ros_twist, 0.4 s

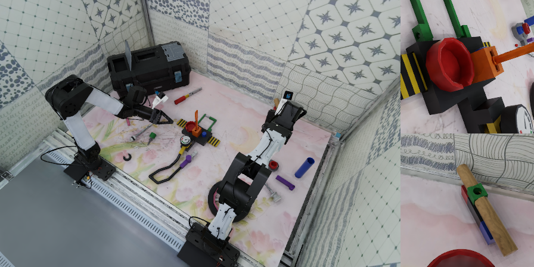R 532 -291 199, 79 21 -57, 25 -97 -1, 44. L 332 132 80, 38 -83 -40, -37 -53 76, 70. Camera -131 -339 964, 46 30 -84, 54 -84 0

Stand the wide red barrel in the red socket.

right_twist: {linear: {x: -0.029, y: 0.112, z: 0.016}, angular: {x: 0.01, y: 0.00, z: 0.31}}
right_gripper: {position: 0.000}
left_twist: {linear: {x: 0.000, y: 0.000, z: 0.000}, angular: {x: 0.00, y: 0.00, z: 0.00}}
left_gripper: {position: 0.070}
